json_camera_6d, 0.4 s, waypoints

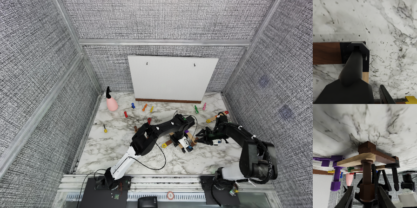R 273 228 859, -69 35 63, -19 76 -62, 35. L 151 273 890, 7 75 66, -83 41 -37, 48. Camera 886, 0 -64 -77
{"right": {"position": [0.273, 0.228, 0.859], "rotation": [0.697, 0.549, 0.461, -0.187, 0.760, -0.622], "gripper": 0.035}, "left": {"position": [0.151, 0.273, 0.890], "rotation": [0.547, 0.520, -0.656, -0.834, 0.406, -0.373], "gripper": 0.048}}

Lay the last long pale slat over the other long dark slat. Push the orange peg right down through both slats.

{"right": {"position": [0.273, 0.228, 0.859], "rotation": [0.697, 0.549, 0.461, -0.187, 0.760, -0.622], "gripper": 0.036}, "left": {"position": [0.158, 0.267, 0.885], "rotation": [0.534, 0.520, -0.666, -0.839, 0.421, -0.344], "gripper": 0.048}}
